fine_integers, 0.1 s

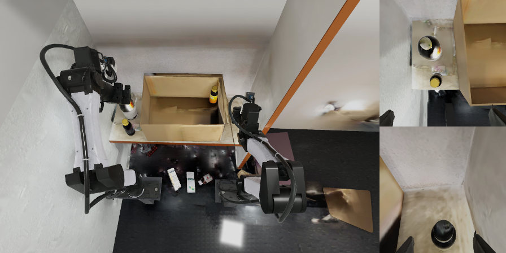R 353 -228 485, 86 -7 -50, -9 -100 -1, 56. L 268 274 674, 46 1 -89, -1 -100 -1, 92. Camera -154 -14 1269, 46 3 -89, 4 -100 -1
35341,-22786,48539,26837,-1288,15551,5609,26792,27434,67430,-30393,136,-7468,9180

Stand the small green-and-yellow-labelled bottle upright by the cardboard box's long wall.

36079,-22896,46755,26958,-1281,15310,5634,26791,27430,67442,-30391,146,-7474,9180
